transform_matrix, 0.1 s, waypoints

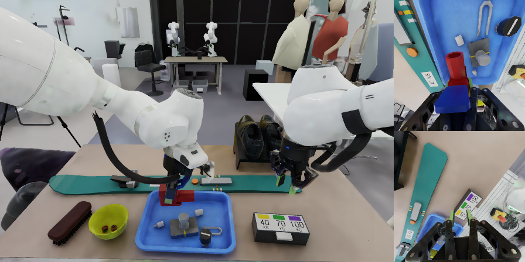R 385 -254 151, 1 0 -100, -85 -53 0, 32. L 419 93 83, 0 20 -98, -100 -2 -1, 45. Camera -99 1 590, 88 1 -47, 1 -100 0
right matrix: 0.529 -0.849 0.006 0.385 -0.849 -0.529 0.000 -0.254 0.003 -0.005 -1.000 0.151; gripper: 0.032
left matrix: 0.021 -1.000 0.002 0.419 -0.979 -0.020 0.201 0.093 -0.201 -0.006 -0.980 0.083; gripper: 0.045

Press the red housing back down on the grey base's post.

right matrix: 0.528 -0.849 -0.001 0.385 -0.849 -0.528 0.002 -0.254 -0.002 -0.001 -1.000 0.152
left matrix: 0.059 -0.998 -0.016 0.370 -0.977 -0.061 0.205 0.051 -0.205 0.003 -0.979 0.109; gripper: 0.005
